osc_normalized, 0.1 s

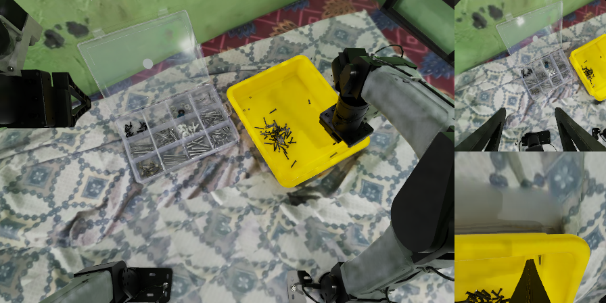R 344 -276 47, -6 -23 -97, -85 -50 17, 2. L 286 260 303, 48 -7 -88, -2 -100 7, 76. Camera 93 1 622, 35 1 -94, 2 -100 -1

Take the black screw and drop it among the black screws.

[0.017, 0.029, 0.031, 0.030, -0.005, 0.002, 1.00, 0.001, -0.026, -0.011, -0.027, 0.007, -0.006, -0.60]
